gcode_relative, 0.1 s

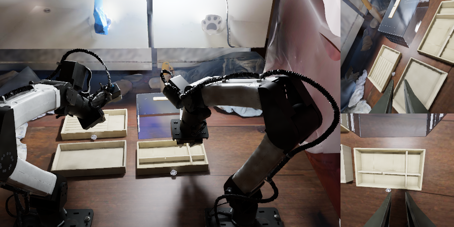R 211 -107 101, 32 9 -94, 11 -99 -6, 28. L 278 155 156, 59 -32 -74, -77 -50 -40, 20. Camera -555 -53 761, 81 -1 -58, -1 -100 0

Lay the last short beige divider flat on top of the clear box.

T1 G91 G1 X0.2 Y0.0 Z0.5 A0.1 B0.0 C0.1 S28.7
T2 G91 G1 X0.4 Y-0.1 Z0.5 A0.0 B0.0 C0.0 S20.9
